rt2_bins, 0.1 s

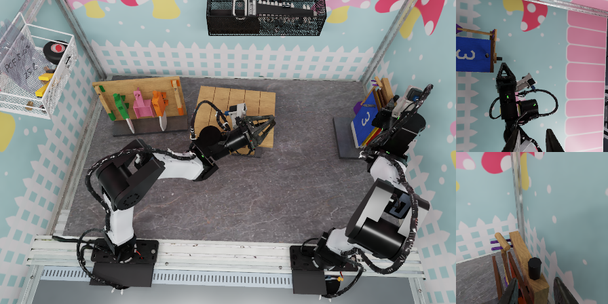R 410 -506 261, 92 -38 -12, -38 -93 1, 32. L 328 -124 269, 43 -87 25, 4 29 96, 23. Camera -139 -19 922, 48 2 -87, 4 -100 0

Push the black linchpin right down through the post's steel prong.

0 128 128 128 128 128 128 169 128 128 128 128 128 128 192
